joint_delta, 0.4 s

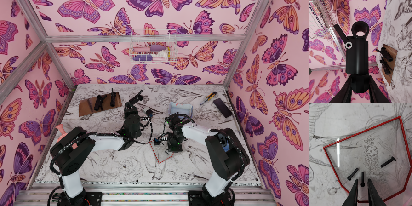R joints 28 97 54 -40 -14 -65, 246 -133 18, -2 26 -96, 100 6 -1, 17. L joints -45 108 54 48 -61 92, 420 93 189, 96 28 -6, -9 9 -99, 30. Camera -116 -51 884, 62 0 -78, 0 -100 -1

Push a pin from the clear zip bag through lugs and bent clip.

R498505503494504498496 L500500500500500500470
